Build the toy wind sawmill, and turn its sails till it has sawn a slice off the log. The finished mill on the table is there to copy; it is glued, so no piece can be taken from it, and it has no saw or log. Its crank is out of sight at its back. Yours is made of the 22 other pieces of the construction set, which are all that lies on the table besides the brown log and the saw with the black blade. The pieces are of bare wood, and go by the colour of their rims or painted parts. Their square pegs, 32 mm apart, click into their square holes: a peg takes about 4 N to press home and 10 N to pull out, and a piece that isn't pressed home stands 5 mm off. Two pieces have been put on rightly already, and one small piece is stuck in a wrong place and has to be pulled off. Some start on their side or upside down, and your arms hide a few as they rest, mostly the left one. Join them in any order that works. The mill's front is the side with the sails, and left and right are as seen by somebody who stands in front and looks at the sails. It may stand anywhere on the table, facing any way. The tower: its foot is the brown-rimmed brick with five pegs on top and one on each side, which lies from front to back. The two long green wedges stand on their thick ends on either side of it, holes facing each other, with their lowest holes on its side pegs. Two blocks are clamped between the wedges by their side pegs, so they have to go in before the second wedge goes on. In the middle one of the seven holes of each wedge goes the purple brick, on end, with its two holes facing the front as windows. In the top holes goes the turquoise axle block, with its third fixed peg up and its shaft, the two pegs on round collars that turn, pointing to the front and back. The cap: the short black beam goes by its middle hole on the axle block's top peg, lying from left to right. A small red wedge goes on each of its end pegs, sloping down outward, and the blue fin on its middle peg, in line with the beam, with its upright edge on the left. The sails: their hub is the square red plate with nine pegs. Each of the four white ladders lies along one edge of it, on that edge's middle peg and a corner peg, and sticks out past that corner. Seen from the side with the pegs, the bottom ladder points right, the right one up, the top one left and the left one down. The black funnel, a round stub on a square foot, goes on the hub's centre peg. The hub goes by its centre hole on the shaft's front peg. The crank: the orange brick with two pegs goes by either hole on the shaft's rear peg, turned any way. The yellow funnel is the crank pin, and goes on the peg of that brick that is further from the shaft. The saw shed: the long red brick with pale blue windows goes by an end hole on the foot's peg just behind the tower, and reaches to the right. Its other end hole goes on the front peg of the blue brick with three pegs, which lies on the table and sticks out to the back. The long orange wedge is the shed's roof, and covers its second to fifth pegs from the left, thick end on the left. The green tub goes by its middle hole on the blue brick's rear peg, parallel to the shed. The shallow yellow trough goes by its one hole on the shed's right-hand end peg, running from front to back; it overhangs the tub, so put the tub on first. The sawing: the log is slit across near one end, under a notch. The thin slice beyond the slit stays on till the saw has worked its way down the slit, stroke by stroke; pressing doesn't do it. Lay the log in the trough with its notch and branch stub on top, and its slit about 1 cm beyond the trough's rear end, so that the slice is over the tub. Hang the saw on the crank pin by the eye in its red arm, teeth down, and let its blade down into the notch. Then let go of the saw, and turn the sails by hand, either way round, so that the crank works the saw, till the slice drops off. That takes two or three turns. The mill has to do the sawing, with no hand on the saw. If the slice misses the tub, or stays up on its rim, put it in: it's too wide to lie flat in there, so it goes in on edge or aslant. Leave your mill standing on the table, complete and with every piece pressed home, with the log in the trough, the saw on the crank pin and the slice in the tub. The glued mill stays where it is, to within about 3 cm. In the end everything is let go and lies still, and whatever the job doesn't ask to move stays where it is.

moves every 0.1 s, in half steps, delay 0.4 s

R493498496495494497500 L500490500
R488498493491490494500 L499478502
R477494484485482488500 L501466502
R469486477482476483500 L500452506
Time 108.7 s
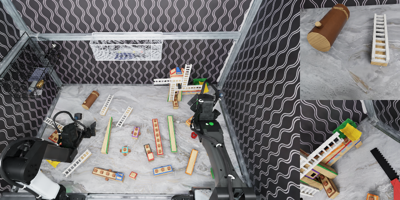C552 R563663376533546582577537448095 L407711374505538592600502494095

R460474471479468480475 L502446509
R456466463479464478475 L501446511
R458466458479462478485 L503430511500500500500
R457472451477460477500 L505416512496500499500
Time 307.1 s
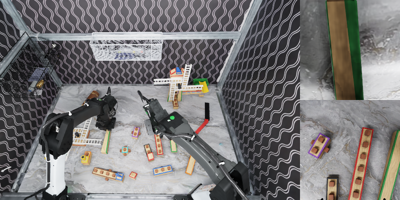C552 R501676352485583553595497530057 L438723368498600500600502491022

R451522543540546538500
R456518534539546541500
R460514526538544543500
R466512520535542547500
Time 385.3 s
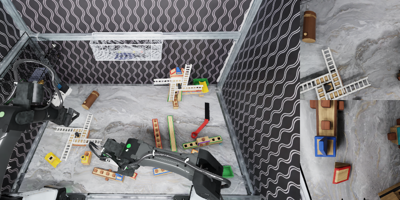C552 R472696307482597514518490598021 L416644349524576560591503459077

R471536499494502507500 L467488475496474499500
R478536498495500505500 L474492483496480499500
R482530497495500505500 L476494483496482501500
R486524496495500505500 L477494484498484501500
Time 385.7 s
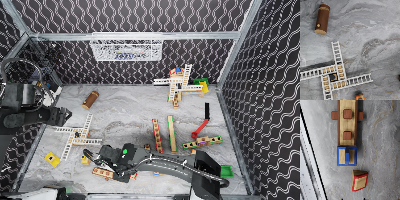C552 R466697300477597509520495598021 L411639344515576563597501475077

R488522497495500505500 L477494484498484501500
R488520497495500503500 L477494484498482499500
R489520495495500503500 L479492486500484500500
R490516497 L484494490500488500500
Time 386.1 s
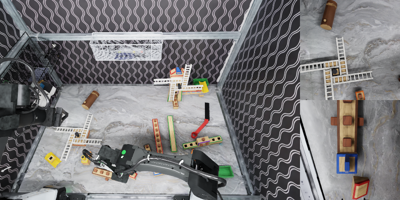C552 R465699301476597509521496598021 L408637342512577563598500482077

R494512498 L487498494499490502500
R496506499 L488500497499492502500
L488500497499492502500
L490500497499494502500
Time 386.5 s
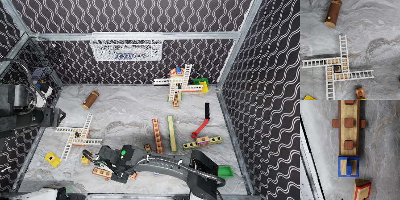C552 R464700300476597508521497598021 L407636340509577563599499487077

L492500498
L494500498
L496498499
hold
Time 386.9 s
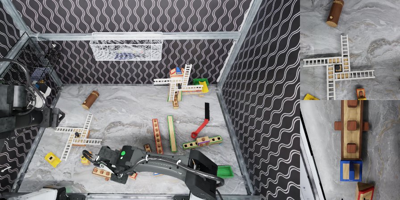C552 R463701300474596507521498598021 L406636340508577563599500489077

hold
hold
hold
hold
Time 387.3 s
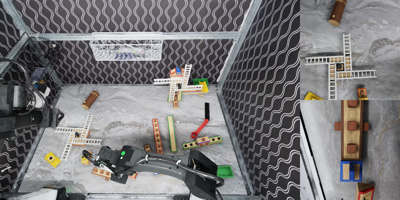C552 R463701300474596507521498598021 L405636339506577563600500490077

R498512501
R491524502
R489538503
R486540505499502502500
R486528505
R484518506502502507500
R482514504502500507500
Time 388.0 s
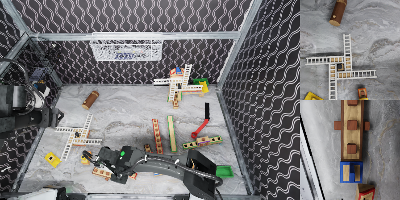C552 R463703300475597507521498598021 L405636339506577563600500491077

R484516504
R487514503
R489514503
R489512503
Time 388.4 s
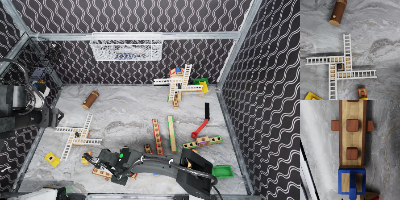C552 R462709300476597507522499598021 L405636339506577563600500491077

R491512504
R491512504
R493508502
R493504502
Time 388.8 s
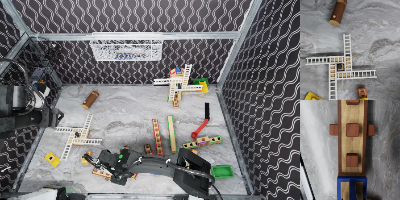C552 R461712300476597507522499598021 L405636339506577563600500491077

R493502502
R495500503
R496500501
R496500501
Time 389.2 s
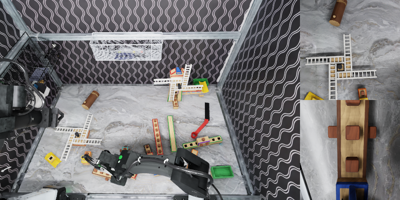C552 R461713301476597507522499598021 L405636339506577563600500491077

hold
R498500501500500500479
R499500502500500500479
R500500500500500500493
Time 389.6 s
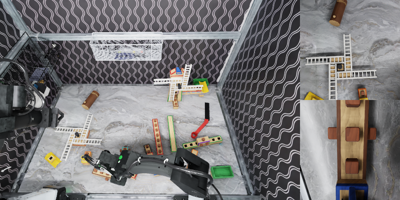C552 R461714301475597507522498598021 L405636339506577563600500491077

R500500500501500498495
R500500500501500498495
R499500502500500500495
hold
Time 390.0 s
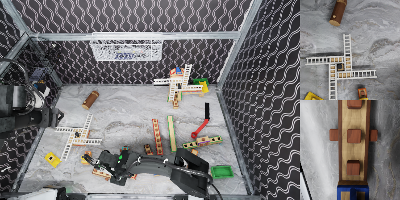C552 R460714300474596506522499598005 L405636339506577563600500491077

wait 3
R500490500
R500478500
R500460500
R499442502
R494416507501502513495
R489398511502506523495
R489398510503506528495
R488382513503508536495
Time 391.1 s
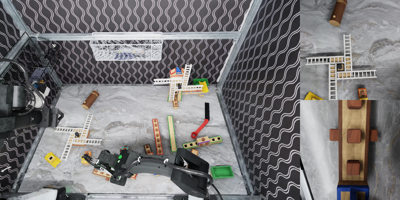C552 R461712300476597506522499598005 L405636339506577563600500491077

R486372513501508542495
R486370513501508544495
R489366510500508546495
R492364508502506548495
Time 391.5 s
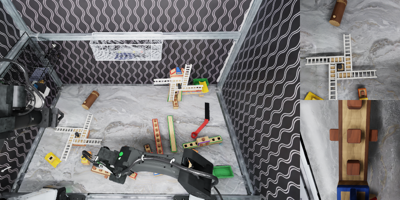C552 R461706301474596507523499597005 L405636339506577563600500491077

R494364507502506548495
R496362507501506550495
R498360508503506552495
R497370505503506551495
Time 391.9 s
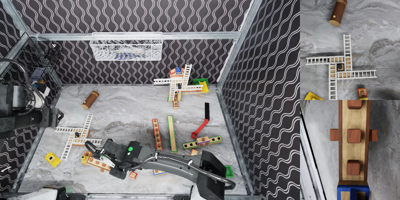C552 R460691303459591509527502596005 L405636339506577563600500491077

R495364509503506557495
R494360513502506563495
R491386512503504552495
R490394514502502554495
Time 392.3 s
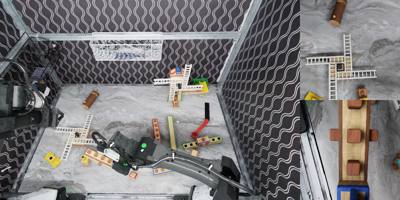C552 R462679305447584511530507595005 L405636339506577563600500491077

R490402514501502556495
R494404523499502564495
R492396529502502571495
R489396534505498576495 L500500500500500500481
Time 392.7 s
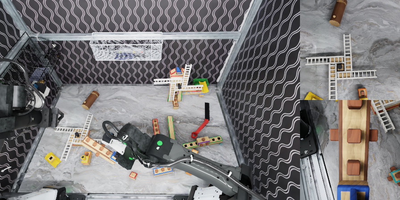C552 R463665307432572515534513593005 L405636339506577563600500491077

R488398538506496576495 L500500500500500500481
R495410540510492577495 L500500500500500500489
R504414538514490578495
R522416525522484578495
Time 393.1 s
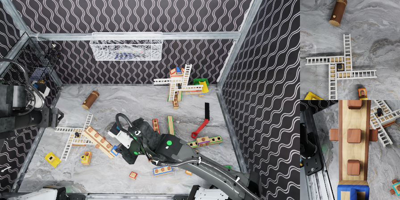C552 R464659312421559516535522591005 L405636339506577563600500491077

R536408512531480579495
R555404490542476575495
R565402472551474572495
R567406450556474561495
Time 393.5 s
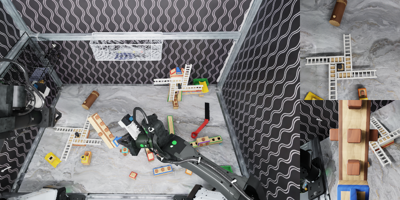C552 R466659322408536518532536588005 L405636339506577563600500491059

R565412437559476551495
R555420432558478540495
R549432434553480533495
R532442449541486523495 L515502514503504495500
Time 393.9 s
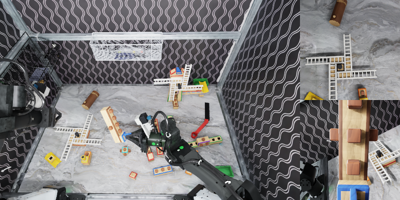C552 R475659326402509518520539590005 L405636339506577563600500491059

R521452462533490517495 L530502529509508488500
R512456472525494513495 L552504547518516480500
R510462478520496511495 L570506562522520473500
R511470482516498509495 L563500552521518475500
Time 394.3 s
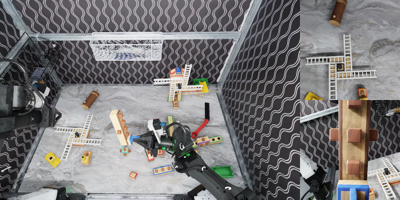C552 R483655321401491510507525596005 L405636339506577563600500491059

R510472484514498508495 L570488554526522472500
R509476488512500507495 L577486554529524468500
R504484493509500505495 L567486543526522472500
R503494497 L576486541527524470500
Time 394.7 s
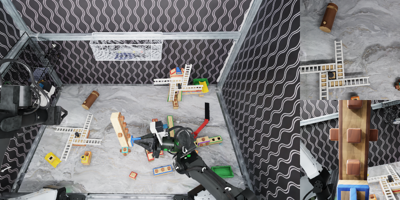C552 R484653318401487506503519598005 L410638345514574566599494485059

L582482541530528467500
L596484536533534463500
R499504502 L599482531533538461500
R499504502 L600476521536540460500
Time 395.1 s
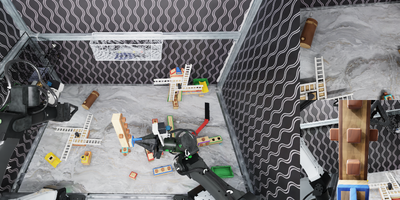C552 R485650316401483504502513599005 L418640351528566570596484476059

R499504502 L598470512538542460500
L596470497538544460500
L593468486537544462500
L588470472536546464500
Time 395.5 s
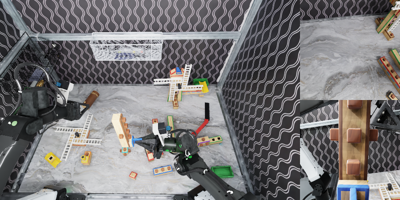C552 R485649316402483504502513599005 L430643356547553570588473461059

L585472463536548466500
L578476448538550467500
L572480439537550469500
L566482424537552471500
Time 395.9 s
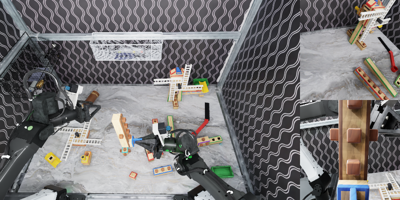C552 R485650316401483504502513599005 L442645356567536565574465443059

L560482417537552471500
L551486408536552472500
L545494400535552476500
L531486421530540481500
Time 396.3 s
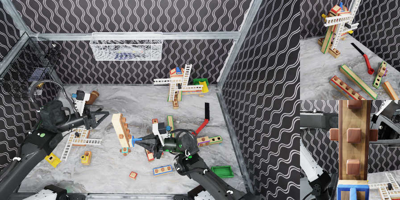C552 R485650316401483504502513599005 L452647350583519553555464425059

L522490417527538483500
L518494418527536484500
L516506417524536488500
L512506425522532489500
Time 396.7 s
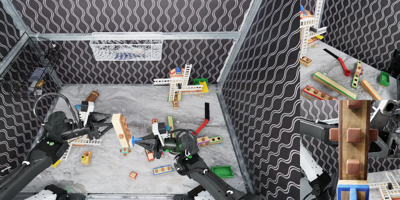C552 R485650316401484504502513599005 L459650339594504534533468411059

L507504434519526491500
L505504441517524492500
L504504447514520493500
L504504455512518495500
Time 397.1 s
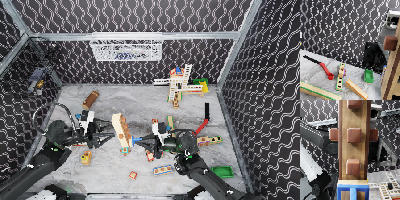C552 R485650316401484504502514599005 L461652330598495519517475405059

L503506466507512498500
L506504471505510497500
L509504473505510497500
L514508473504510499500
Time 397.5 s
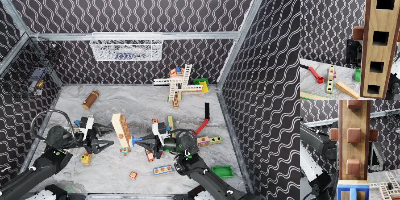C552 R485650316401484504502513599005 L462653324599491509508481402059

L515512475502510499500
L511514480502508501500
L507514488
L505512491
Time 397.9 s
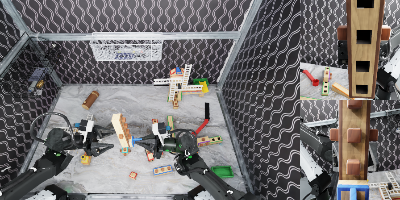C552 R485650316401484504502513599005 L463652321599490505504484401059

L505512491
L505512491
L503512490
L502512492
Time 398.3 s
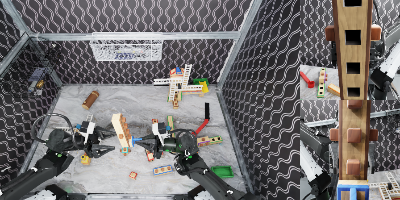C552 R485650316401484504502513599005 L464652319599489502501485401059

L501508496
L501502498
hold
hold
hold
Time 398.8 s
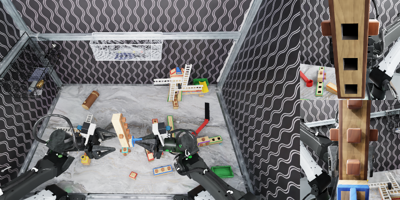C552 R485650316401484504502513599005 L464653318599490501500485401059

hold
L506500500
L512500501
L520498503
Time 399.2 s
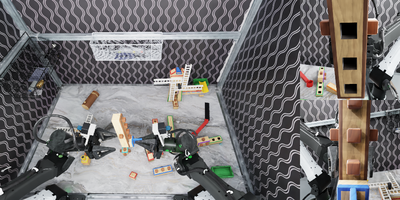C552 R485650316401484504502513599005 L465654318599490501499485401059

L523494508
L526488511
L526482511501494498500
L525476513503494497500
L523478514502494499500
L517480515501494498500
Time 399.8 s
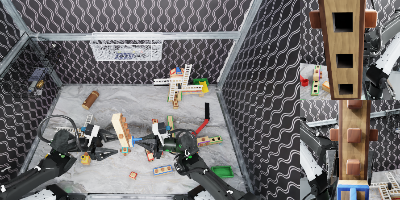C552 R485650316401484504502513599005 L467655317600491498497484401059

L517482515501494498500
L517482513501494498500
L515482512
L513480512
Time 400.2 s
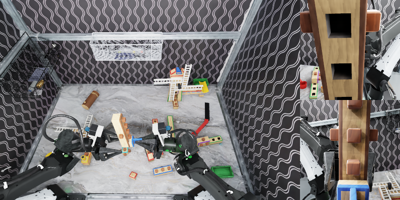C552 R485650316401484504502513599005 L471655316600491498496485401059

L513480512
L514480510
L514482510
L510482511
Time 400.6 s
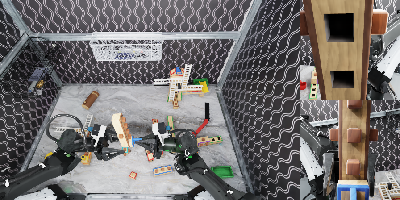C552 R485650316401484504502513599005 L473655316600491498497484401059

L505484512
L503482513
L503482511
L503482511
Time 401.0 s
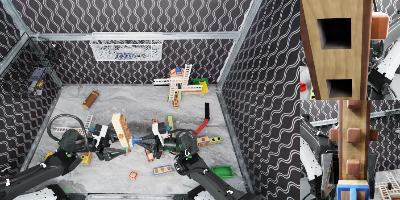C552 R485650316401484504502513599005 L475655316600490499497485401059

L504486509
L502494507
L501502504
hold
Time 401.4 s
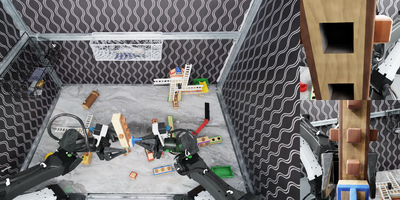C552 R485650316401484504502513599005 L475654317600490499498485401059

hold
hold
L500500500500502500460
L500500500500502500460
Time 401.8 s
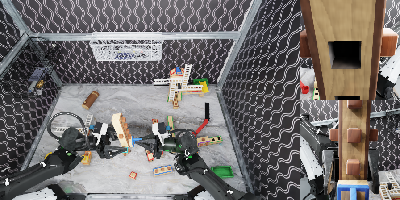C552 R485650316401484504502513599005 L476653318599490501499485401059

L498498499500502500460
L499498496500502500470
L499498496500502500470
L499498496500502500470
